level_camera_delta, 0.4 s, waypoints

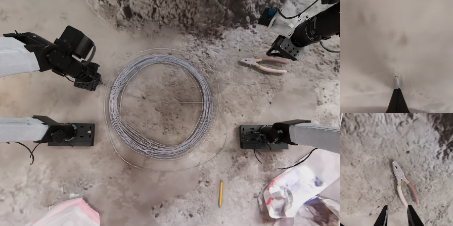R 327 408 240, -3 98 19, 53 -14 83, 29. L -313 536 174, 0 100 0, 26 0 97, 1. Camera 559, -2 100 8, 100 2 0

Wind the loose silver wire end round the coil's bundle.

R500499501500500500501 L430460520500513499499
